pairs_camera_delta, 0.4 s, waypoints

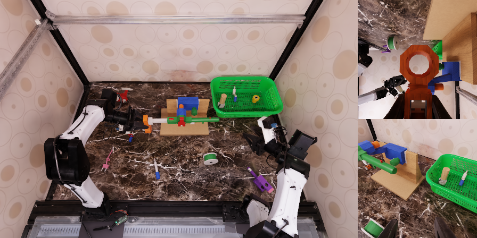R 290 54 766, -53 -46 71, 83 -46 31, 43. L -152 20 848, 87 22 43, -3 -86 51, 30. Camera 912, 0 -53 -85

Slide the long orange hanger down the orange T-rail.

R: rotation rx=+0.1 ry=-0.1 rz=-0.1 grip=+1 | L: position x=-2 y=+11 z=+15 rotation rx=-1.6 ry=-1.9 rz=+1.2 grip=-30
